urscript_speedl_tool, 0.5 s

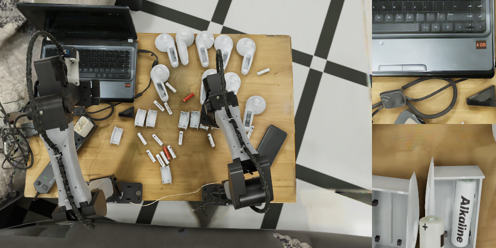R 90 1202 255, -3 100 1, 99 3 -14, 10. L -292 957 300, -1 88 48, 100 2 -3, 93. Camera 1263, 0 98 20, 100 0 0

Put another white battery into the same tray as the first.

speedl(in_tool([-0.003, 0.002, 0.005, -0.01, -0.01, 0.01]), a=5) # right
rq_move(241) # right
speedl(in_tool([0.000, 0.000, 0.000, 0.00, 0.00, 0.00]), a=5) # left
rq_move(0) # left
